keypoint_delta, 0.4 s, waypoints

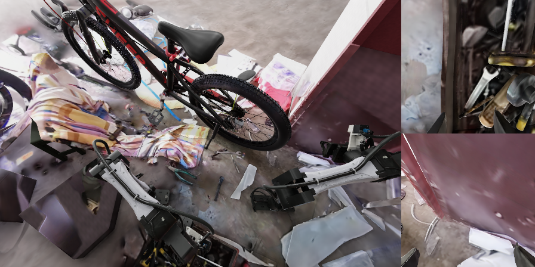R 535 607 312, 8 56 83, 100 -1 -9, 92. L -54 757 5, 25 97 -8, -39 2 -92, 46. Camera 916, 0 86 51, 100 0 0

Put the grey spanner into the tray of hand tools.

R500500500 L511508551521498523503495496
